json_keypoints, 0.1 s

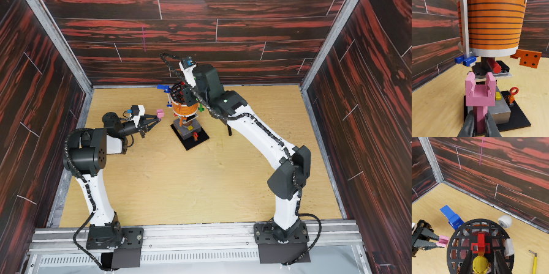R 457 33 326, 75 47 -46, 54 -84 1, 22. L 448 166 137, 36 -93 0, -93 -36 0, 13. Camera -108 -8 936, 50 -3 -86, -3 -100 1
{"right": {"points": [366.9, -23.4, 381.9, 445.5, 51.1, 326.0, 468.2, 15.4, 326.4]}, "left": {"points": [405.3, 277.8, 137.2, 433.0, 159.9, 136.9, 463.9, 171.8, 137.0]}}

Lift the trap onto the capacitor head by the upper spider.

{"right": {"points": [352.5, -31.1, 395.5, 432.5, 43.7, 342.0, 455.2, 7.3, 342.2]}, "left": {"points": [405.3, 277.9, 137.5, 439.3, 162.3, 137.2, 457.9, 169.5, 137.3]}}
